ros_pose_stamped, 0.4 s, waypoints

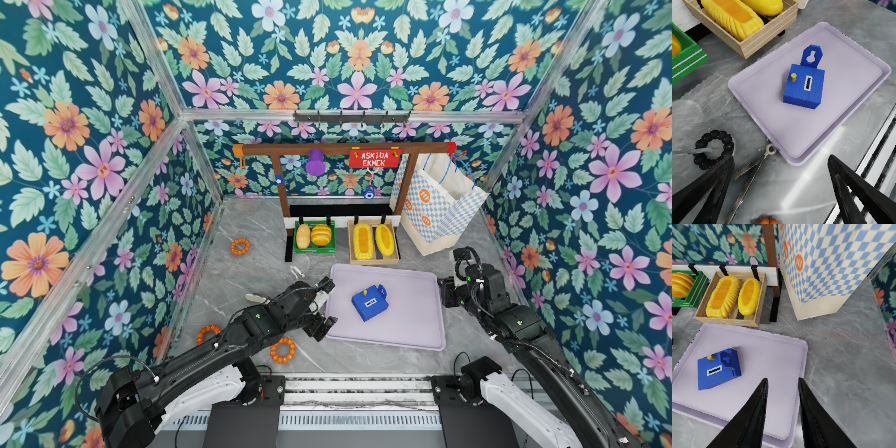R 233 -241 205, 75 13 -65, 13 -99 -4, 33. L 179 103 135, 46 -52 -72, -73 -68 2, 92. Camera -127 72 901, 63 -1 -78, 0 -100 1
right_pose: {position: {x: 0.2334, y: -0.2408, z: 0.2045}, orientation: {x: -0.908, y: -0.054, z: -0.413, w: 0.045}}
right_gripper: {position: 0.0335}
left_pose: {position: {x: 0.1795, y: 0.1027, z: 0.1347}, orientation: {x: 0.851, y: -0.369, z: 0.339, w: 0.156}}
left_gripper: {position: 0.0920}

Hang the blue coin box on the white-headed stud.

right_pose: {position: {x: 0.2263, y: -0.2842, z: 0.2302}, orientation: {x: -0.936, y: -0.039, z: -0.349, w: 0.027}}
right_gripper: {position: 0.0325}
left_pose: {position: {x: 0.2011, y: 0.0516, z: 0.1089}, orientation: {x: 0.810, y: -0.416, z: 0.369, w: 0.187}}
left_gripper: {position: 0.0924}
